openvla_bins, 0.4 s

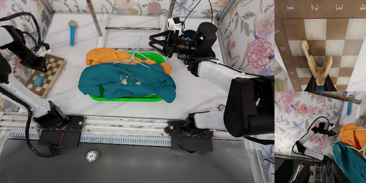R 60 -197 553, -97 -22 9, 4 22 97, 39. L -501 -115 755, 1 39 92, 96 27 -12, 16. Camera 700, 0 -38 -92

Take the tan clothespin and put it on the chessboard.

128 128 128 128 128 128 106 128 127 126 128 128 128 106
